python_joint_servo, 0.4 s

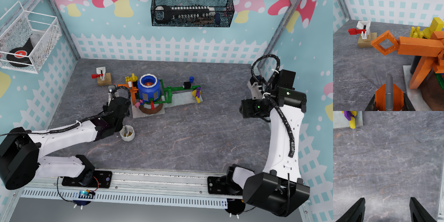R joints -16 62 70 -72 -12 -22, 237 -337 230, 48 8 -87, 14 -99 -1, 55. L joints -40 66 30 0 -47 -27, 309 207 148, 89 20 -40, 22 -98 0, 28. Camera -198 -32 845, 56 2 -83, 5 -100 1
right.servo_j([-0.286, 1.078, 1.230, -1.251, -0.215, -0.377])
right.gripper.move(0.055)
left.servo_j([-0.695, 1.147, 0.523, 0.007, -0.815, -0.476])
left.gripper.move(0.028)

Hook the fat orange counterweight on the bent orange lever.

right.gripper.move(0.056)
left.servo_j([-0.651, 1.197, 0.539, 0.070, -0.804, -0.444])
left.gripper.move(0.000)
